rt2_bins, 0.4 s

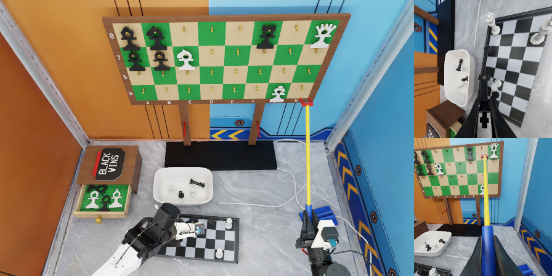R 292 -304 324, 99 7 9, 7 -100 -2, 18. L 311 84 157, 47 -33 -82, -88 -9 -47, 19. Camera 4 -18 1129, 57 1 -82, 1 -100 -1

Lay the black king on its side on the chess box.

0 128 128 128 128 128 128 255 119 109 116 77 138 138 215
